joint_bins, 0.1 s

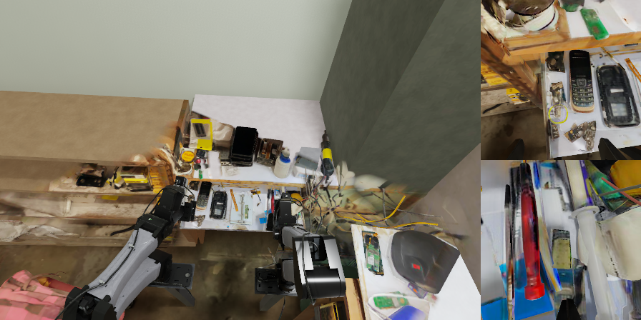R joints 6 72 11 3 8 11, 232 -200 19, 52 -7 -85, -12 -99 0, 0. L joints -18 41 22 -30 -7 -9, 229 164 131, 66 -7 -75, -11 -99 0, 70. Camera -174 -40 1029, 56 1 -83, 6 -100 3

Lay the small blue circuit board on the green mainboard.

128 127 128 128 128 128 1 128 128 128 128 128 128 195
